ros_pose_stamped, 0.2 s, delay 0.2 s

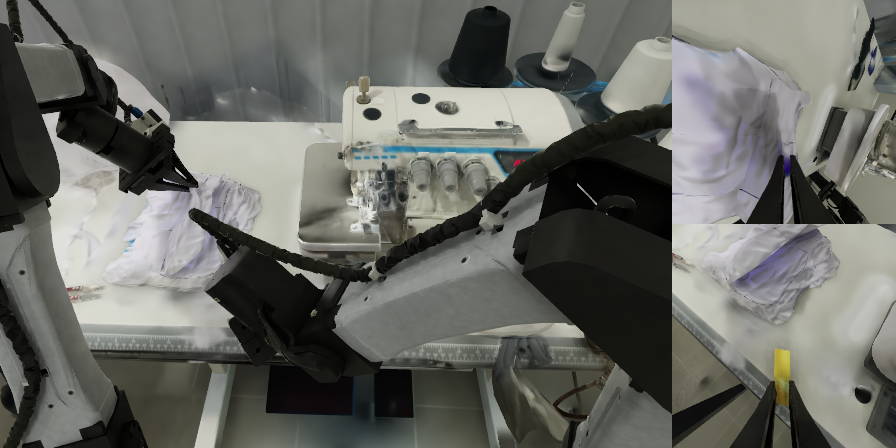R 220 121 49, 56 42 -71, 64 -77 6, 15. L 422 264 85, 21 -54 -82, 24 -78 58, 8. Camera -79 4 560, 66 3 -75, 4 -100 -1
right_pose: {position: {x: 0.2197, y: 0.1211, z: 0.0486}, orientation: {x: -0.867, y: -0.325, z: -0.364, w: 0.103}}
right_gripper: {position: 0.0151}
left_pose: {position: {x: 0.4216, y: 0.2638, z: 0.0849}, orientation: {x: 0.942, y: 0.147, z: 0.065, w: 0.296}}
left_gripper: {position: 0.0083}

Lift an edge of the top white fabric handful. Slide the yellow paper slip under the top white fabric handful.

right_pose: {position: {x: 0.2324, y: 0.1589, z: 0.0578}, orientation: {x: -0.861, y: -0.299, z: -0.391, w: 0.130}}
right_gripper: {position: 0.0002}
left_gripper: {position: 0.0000}
